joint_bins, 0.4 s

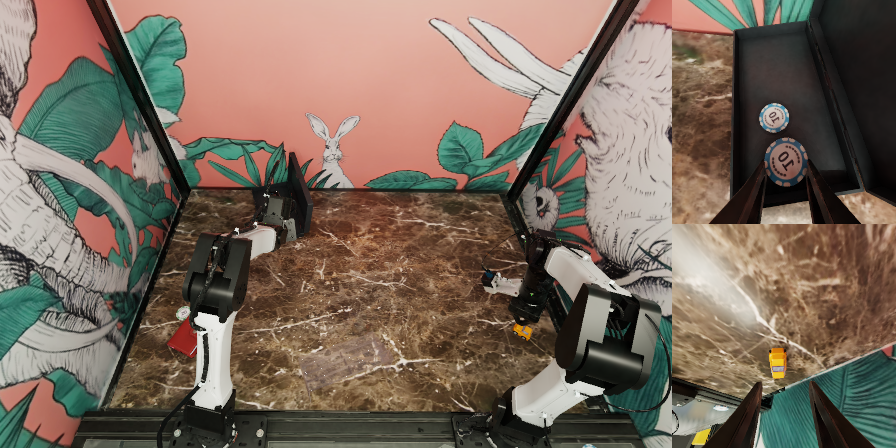R joints -17 95 64 -61 12 -69, 252 -421 71, -10 -18 -98, 78 -63 4, 49. L joints -11 126 83 -6 -14 -16, 548 231 33, 67 10 -73, 16 -99 1, 38. Camera -124 67 878, 64 -1 -77, 0 -100 2

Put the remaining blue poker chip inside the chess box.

127 128 128 127 127 127 131 128 132 126 134 128 128 96
